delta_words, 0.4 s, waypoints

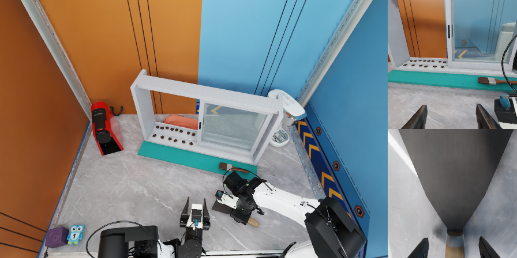R 219 877 248, 3 100 -2, 50 0 87, 55. L 33 749 255, 9 0 100, 100 2 -9, 54. Camera 901, 3 78 62, 100 -3 0

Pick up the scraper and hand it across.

R left 1 down 7 away 1 cw 1 open 1 L tipaway 0 close 1
